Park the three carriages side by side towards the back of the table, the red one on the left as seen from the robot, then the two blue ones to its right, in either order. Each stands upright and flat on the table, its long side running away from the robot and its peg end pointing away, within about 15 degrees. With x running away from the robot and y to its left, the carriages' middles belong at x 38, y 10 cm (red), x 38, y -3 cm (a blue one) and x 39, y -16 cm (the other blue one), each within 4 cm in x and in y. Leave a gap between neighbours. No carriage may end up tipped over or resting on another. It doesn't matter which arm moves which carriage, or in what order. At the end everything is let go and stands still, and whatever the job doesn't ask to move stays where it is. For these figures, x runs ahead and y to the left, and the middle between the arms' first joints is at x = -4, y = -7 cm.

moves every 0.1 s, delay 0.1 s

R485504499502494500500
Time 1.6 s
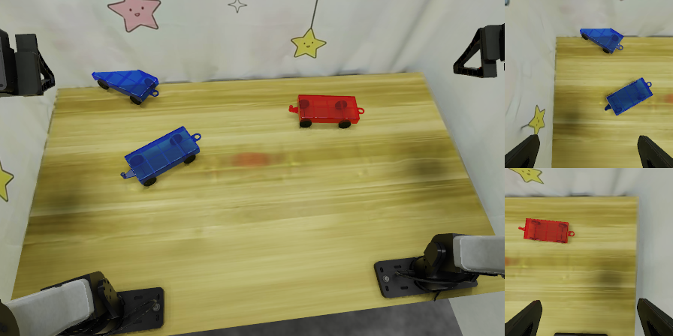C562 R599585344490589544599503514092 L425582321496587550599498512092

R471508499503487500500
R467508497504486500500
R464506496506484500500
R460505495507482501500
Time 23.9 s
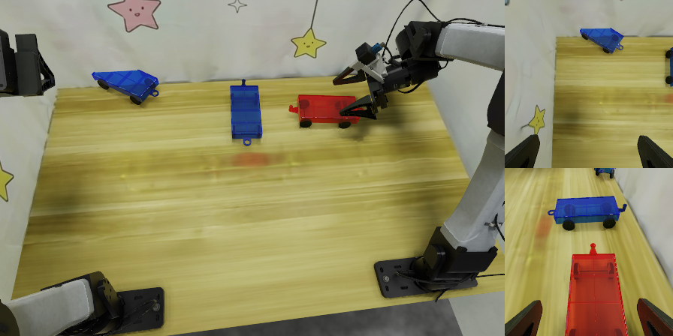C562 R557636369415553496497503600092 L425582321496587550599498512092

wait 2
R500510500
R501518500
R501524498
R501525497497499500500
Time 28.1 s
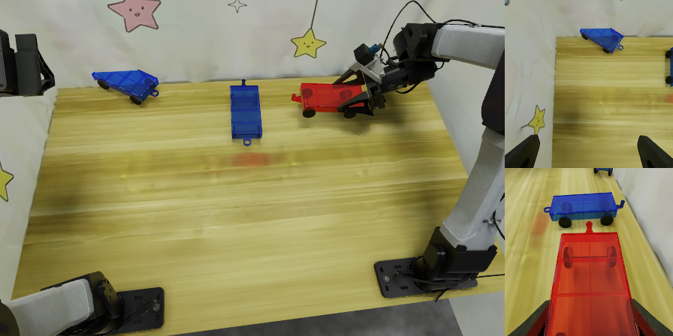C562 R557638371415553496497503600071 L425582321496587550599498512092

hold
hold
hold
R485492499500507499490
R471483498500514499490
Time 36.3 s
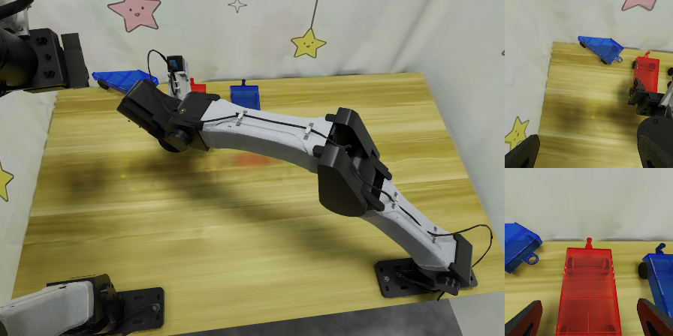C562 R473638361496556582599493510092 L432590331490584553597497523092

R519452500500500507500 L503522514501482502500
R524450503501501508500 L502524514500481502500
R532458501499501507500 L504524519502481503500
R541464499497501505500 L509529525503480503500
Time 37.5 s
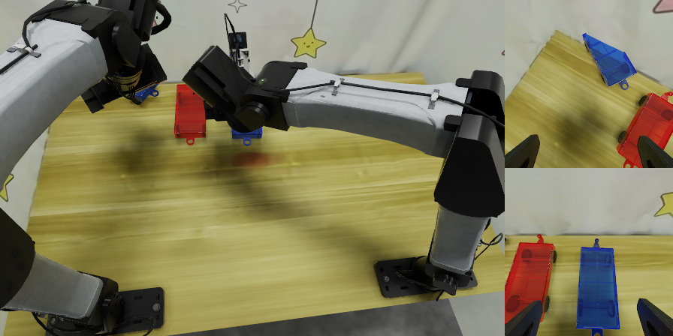C562 R502622357494566575599496511092 L444615351463581545578501562092

R531472499498500504500 L507511523507484504500
R531473498498500504500 L506511523507483505500
R535476495497499503500 L508509526508482505500
R543476493496499502500 L512516531507481506500
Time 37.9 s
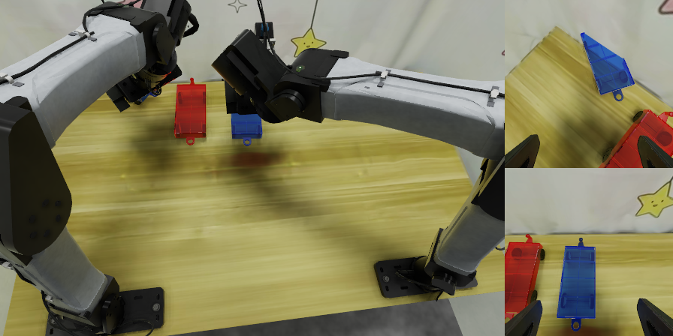C562 R513618356494569572599497511092 L448622359454579541568502573092

R532475497498499504500 L508514521506485505500
R531474496498499504500 L507513521507485505500
R535478494497499503500 L508511524507483505500
R543478493496499502500 L513516531508482506500
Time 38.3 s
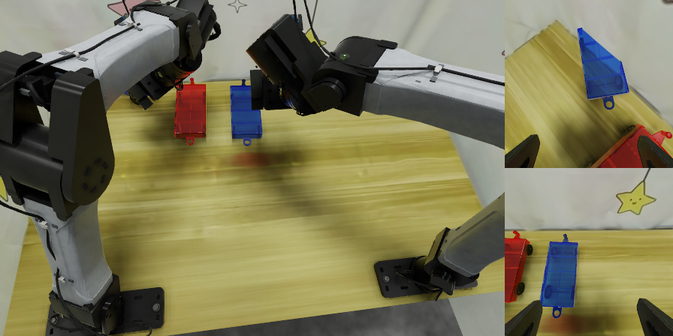C562 R524613354493572569599498511092 L452629366445576534557504582092

R531478496498499503500 L510516523507486505500
R530477495498499503500 L499513516507491504500
R533480493497498503500 L489506511506494503500
R542479492496499503500 L483506511505497503500
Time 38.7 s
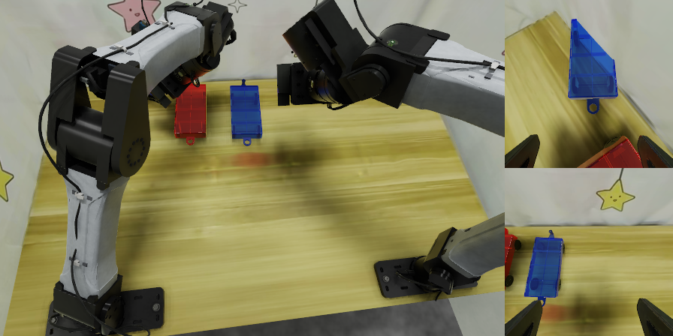C562 R535609353494575566599498512092 L455636372440574530547503588092

R531479494498499503500 L485507508503498504500
R529479494498498503500 L486508501499498505500
R532482492497498502500 L491505498498499505500
R540480492496498502500 L493505499498500505500
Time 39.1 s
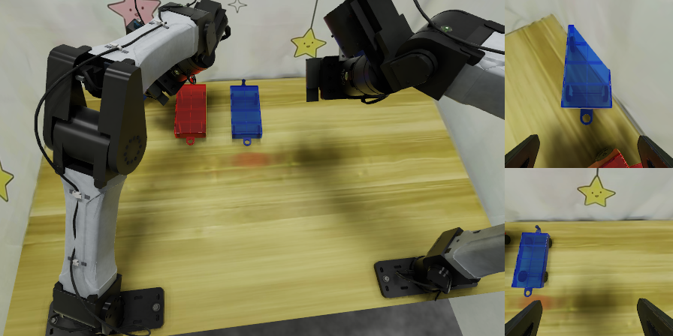C562 R546605352494578562599499511092 L453637375440573532545497589092

R529480493499498503500 L494505499498500505500
R528481493499497503500 L494505499498500505500
R532482492497497503500 L495505499498500504500
R540479491496498502500 L496504498498500503500
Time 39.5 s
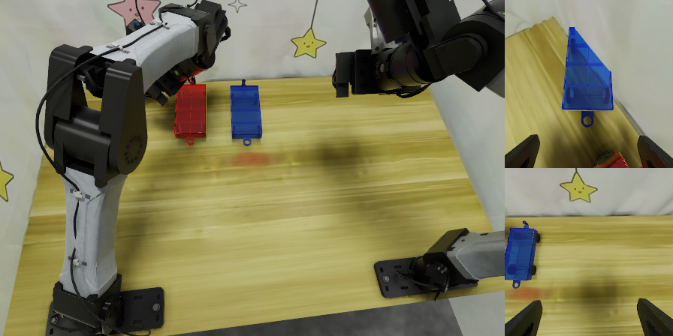C562 R557602350494581558599499511092 L452637375438572532545499589092

R526478493499497503500 L498502498
R523474495501496505500
R528472494501496505500
R537469493500497504500
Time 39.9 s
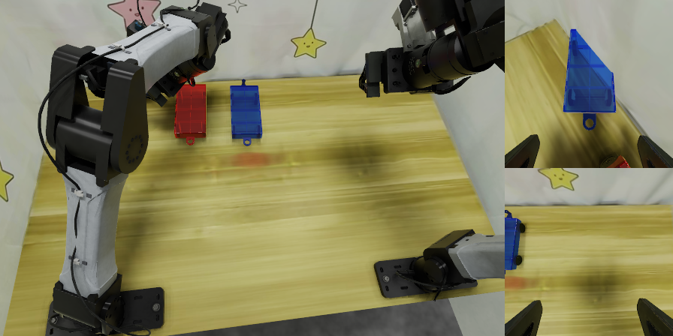C562 R569600348495586551599499511092 L451637375437571531545500589092

R523470495503496504500
R522471495503495504500
R527473493501495504500
R533472493501496503500
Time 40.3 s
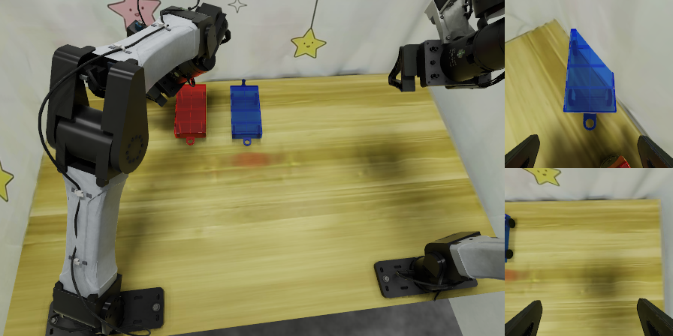C562 R580596347495588547599500511092 L451638375437571531545501589092

R522473496503495503500
R516476496503494503500
R515479496502495503500
R515481497502496502500
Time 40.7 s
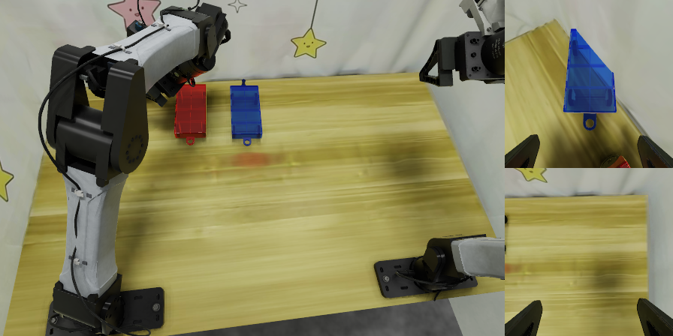C562 R590591345494589545599501511092 L451638375437571531545501589092

R512484499502497502500
R509486499502497502500
R508487499502497502500
R507487499502498502500
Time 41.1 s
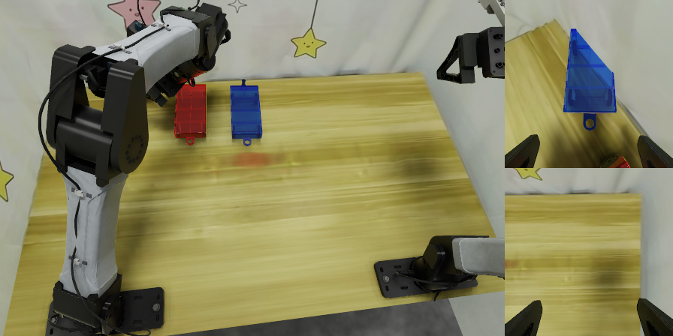C562 R595589344493590543599502513092 L451638375437571531545501589092

R506487499502498502500
R506487499502498502500
R506487499503498502500
R503488500503499502500
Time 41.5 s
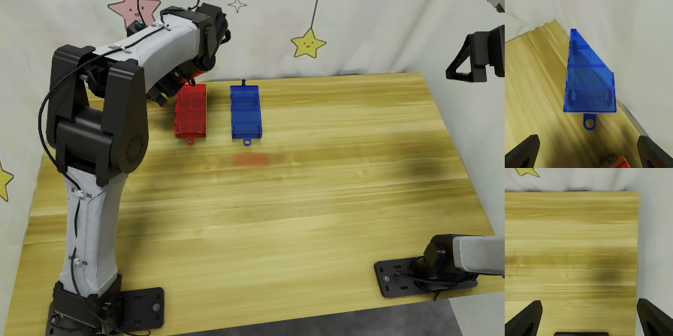C562 R598588344493590542599502513092 L451638375437571531545501589092

R500489500503499502500
R499490500503499502500
R499491500503500502500
R499491500503500502500
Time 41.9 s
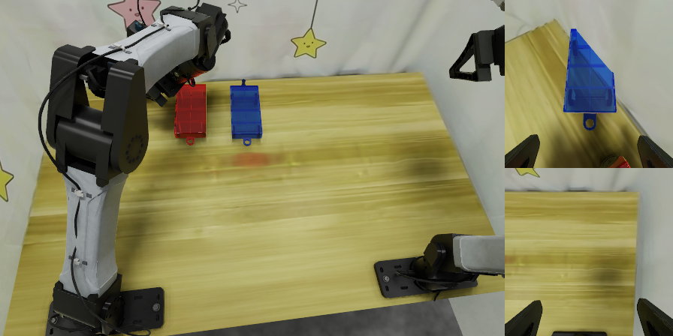C562 R599587344492590542599502514092 L451638375437571531545501589092

R499491500503500502500
R499492500503500502500
R499495500
R500497499
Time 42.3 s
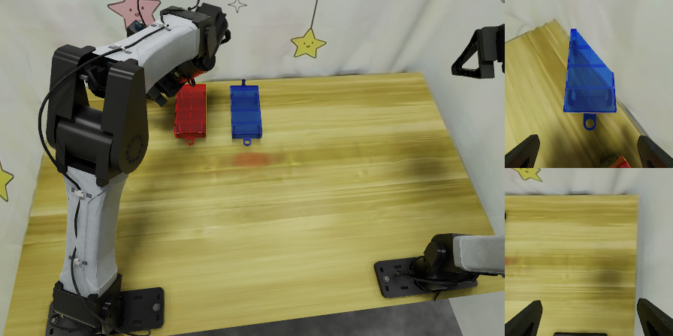C562 R598586344491590543599503514092 L451638375437571531545501589092

R500497499
R500497499
R500497499
R500498499
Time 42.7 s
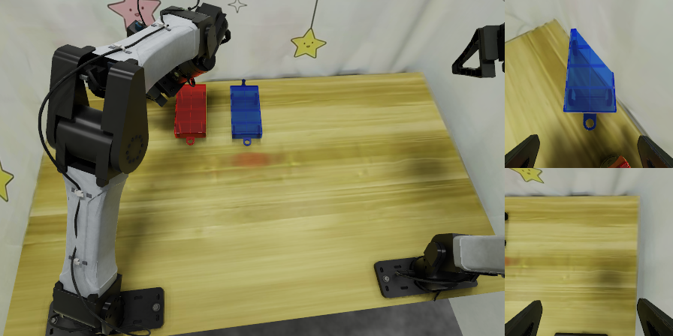C562 R598586344490589544599504514092 L451638375437571531545501589092

hold
hold
hold
hold
hold
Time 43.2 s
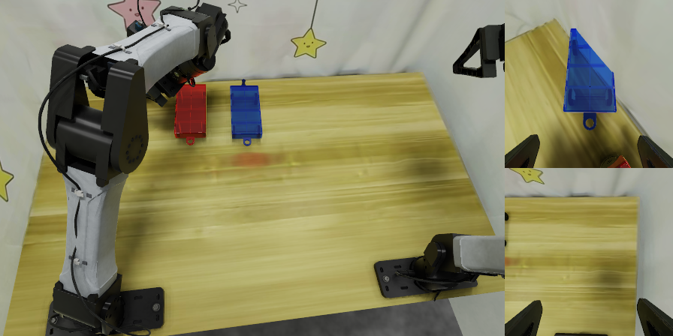C562 R598585344490589544599504515092 L451638375437571531545501589092

hold
L498502501
L496504502
L494506502
L493506503
L493506504
L494506504
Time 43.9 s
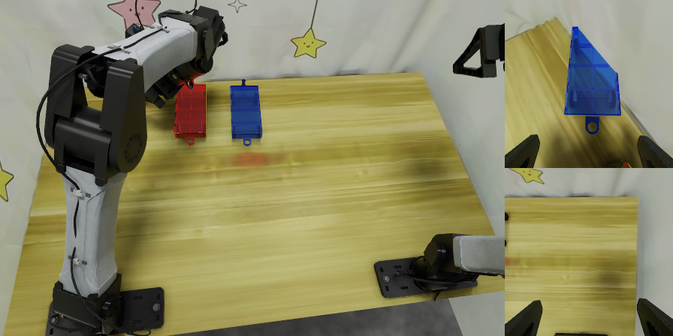C562 R598585344490589544599504515092 L449640374437571530544501590092

L494506504
L494506503
L493506503500502500500
L493506504
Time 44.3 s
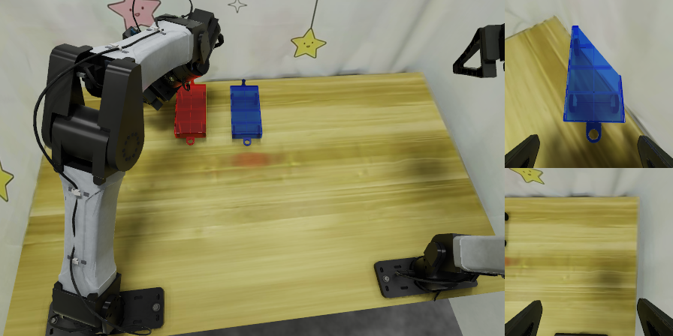C562 R598585344490589544599504515092 L448642375437571531544501590092

L493504504
L495500504
L496500504
L496502505
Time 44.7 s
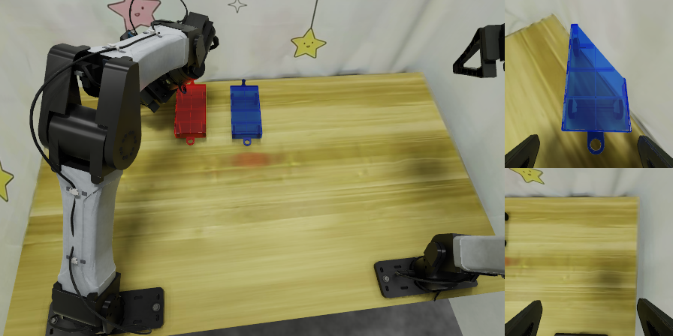C562 R598585344490589544599504515092 L446644375437571531545501589092

L495503506
L494504506
L493506505
L494507505
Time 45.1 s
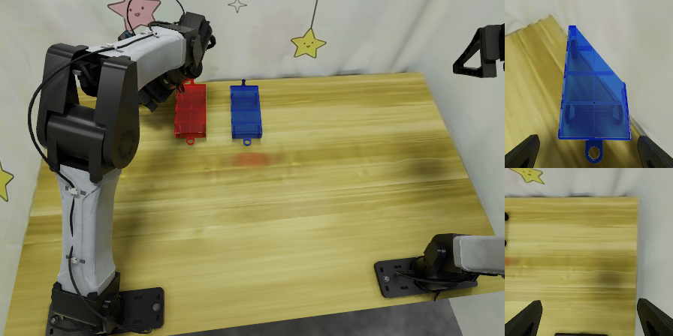C562 R598585344490589544599504515092 L444645377437571531545501589092

L494506505
L494506505
L494506505
L495504504
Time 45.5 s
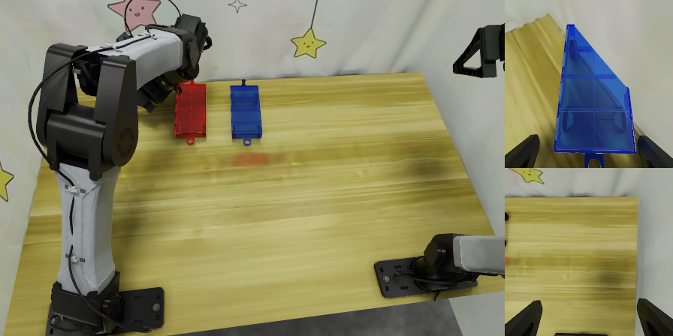C562 R598585344490589544599504515092 L442648378437571531545501589092

L498502503
L499501503
L500500503
L500500503
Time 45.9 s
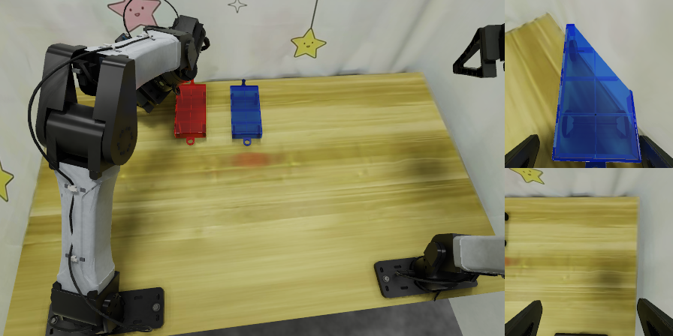C562 R598585344490589544599504515092 L441649378437571531545501589092

L500500503
hold
hold
hold
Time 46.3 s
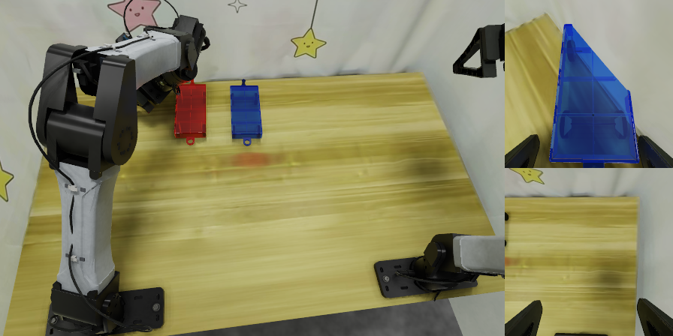C562 R598585344490589544599504515092 L441649378437571531546501589092

hold
L500499500500500500460
L500499500500500500460
L500499500500500500460
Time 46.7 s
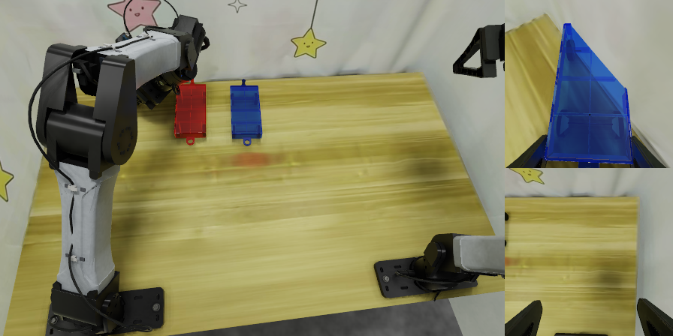C562 R598585344490589544599504515092 L441649378437571531546501589072

L500499500500500500460
L500499501500500500460
L500499500500500500460
L501492496
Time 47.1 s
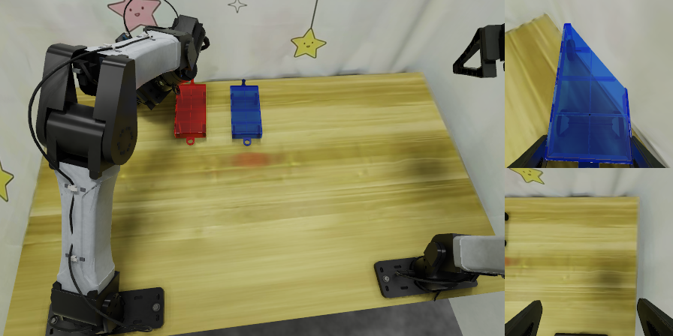C562 R598585344490589544599504515092 L441649378437571531546501589071

L501485491
L502479478
L503473468
L504469466
L507470480505500499490
L509470484507500499490
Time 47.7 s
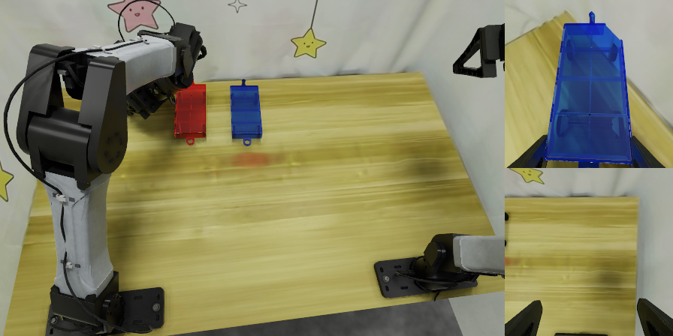C562 R598585344490589544599504515092 L440647369437572527546507589071

L508473483506500499490
L507475482506499499490
L506474485506499499490
L505475488506499499490
